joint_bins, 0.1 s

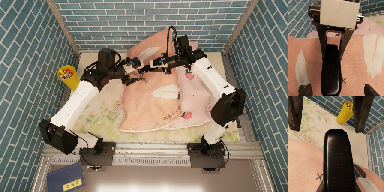R joints 26 101 99 -46 -49 -73, 347 -2 292, 8 87 -48, 86 19 48, 33. L joints -25 76 76 -34 33 45, 304 61 320, 41 -79 -45, -89 -24 -38, 72. Camera -179 18 931, 49 3 -87, 1 -100 -2

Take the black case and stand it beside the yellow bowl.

128 128 128 128 128 128 0 126 131 129 130 126 126 192
